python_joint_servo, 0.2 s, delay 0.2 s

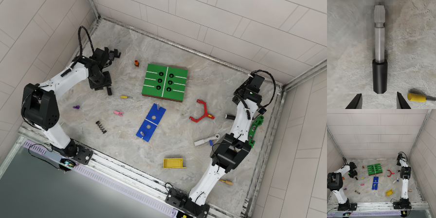R joints -5 145 128 -48 6 104, 589 -377 54, 41 -16 -90, 84 -31 44, 39. L joints 0 109 78 -56 2 -42, 355 292 64, 4 -2 -100, 64 -77 4, 38. Camera 128 -128 1012, 24 10 -97, 40 -92 0
right.servo_j([-0.093, 2.523, 2.241, -0.837, 0.105, 1.812])
right.gripper.move(0.039)
left.servo_j([-0.005, 1.903, 1.360, -0.983, 0.029, -0.728])
left.gripper.move(0.038)

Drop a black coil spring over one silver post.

right.servo_j([-0.100, 2.644, 2.322, -0.809, 0.104, 1.805])
left.gripper.move(0.039)
